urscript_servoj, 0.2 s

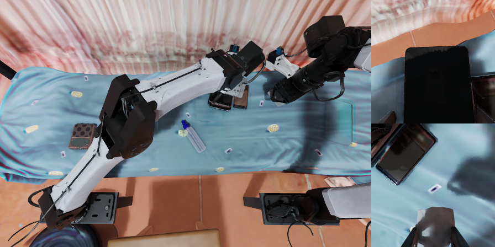R joints 3 96 69 -54 -6 -29, 332 -288 90, 16 11 -98, 53 -85 -1, 39. L joints -53 150 134 -48 -19 -32, 411 -125 37, 51 -13 -85, -28 -96 -2, 89. Camera 42 8 559, 38 1 -93, 1 -100 0
servoj([0.0484, 1.6737, 1.2086, -0.9436, -0.0962, -0.5016]) # right
rq_move(151) # right
servoj([-0.9174, 2.6178, 2.3412, -0.8429, -0.3329, -0.5569]) # left
rq_move(16) # left

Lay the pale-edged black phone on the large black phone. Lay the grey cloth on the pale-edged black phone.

servoj([0.0484, 1.6737, 1.2086, -0.9436, -0.0954, -0.5016]) # right
rq_move(160) # right
servoj([-0.9185, 2.6150, 2.3873, -0.8709, -0.3329, -0.5624]) # left
